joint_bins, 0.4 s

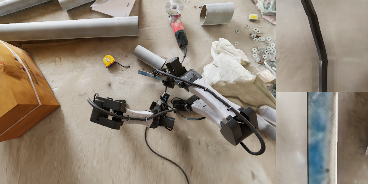R joints 36 61 33 -40 -12 -34, 160 -90 70, 17 39 -90, 95 -31 5, 24. L joints -104 104 52 -28 -38 -73, 27 -81 20, 57 -28 -77, -45 -89 0, 7. Camera -10 -12 849, 12 10 -99, 1 -100 -10

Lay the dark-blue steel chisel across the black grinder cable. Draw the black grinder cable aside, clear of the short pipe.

128 134 119 143 128 127 0 128 128 129 127 128 127 0
